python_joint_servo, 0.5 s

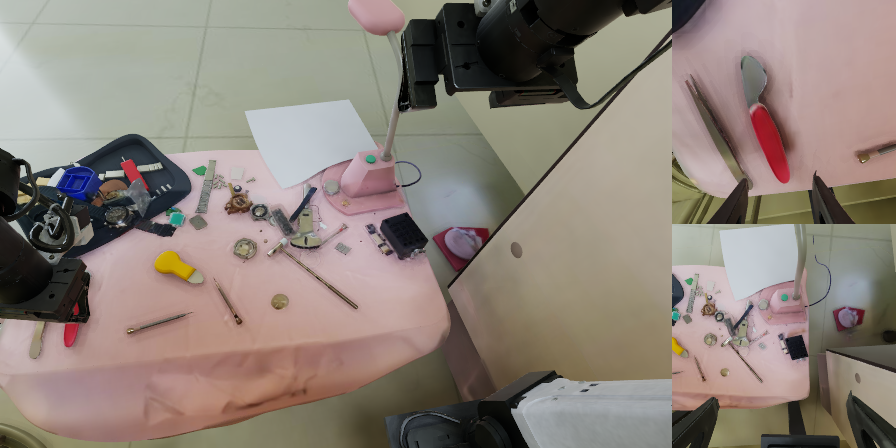R joints 16 78 100 -84 8 14, 277 -173 318, 48 0 -88, 2 -100 1, 92. L joints 11 90 50 -53 1 24, 232 275 41, -3 -2 -100, -22 -98 2, 43. Camera -1 12 531, 55 -18 -81, -17 -98 10
right.servo_j([0.282, 1.364, 1.740, -1.471, 0.141, 0.240])
right.gripper.move(0.092)
left.servo_j([0.190, 1.562, 0.877, -0.927, 0.014, 0.418])
left.gripper.move(0.043)

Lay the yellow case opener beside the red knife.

left.servo_j([0.052, 1.572, 0.961, -0.974, 0.008, 0.766])
left.gripper.move(0.044)
